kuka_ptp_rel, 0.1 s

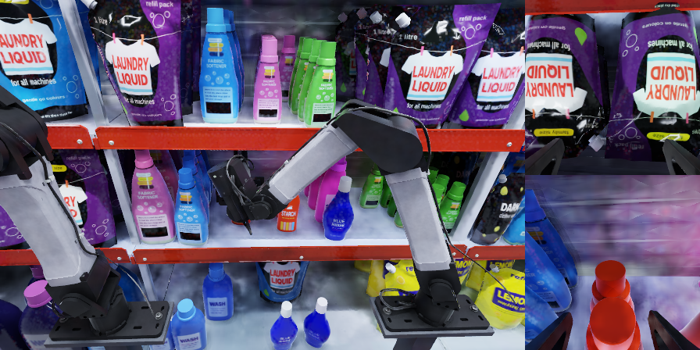R joints 68 118 66 24 62 26, 317 77 132, 97 5 -23, 4 -100 -4, 74. L joints 95 94 82 -87 56 -78, 110 588 225, 83 -1 -56, 2 100 0, 92. Camera -326 40 519, 87 -3 -49, -3 -100 1

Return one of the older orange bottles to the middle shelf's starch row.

R: PTP_REL {A1 1.75, A2 -1.88, A3 -3.68, A4 3.76, A5 1.06, A6 -1.15}
R: GRIP(74.1)
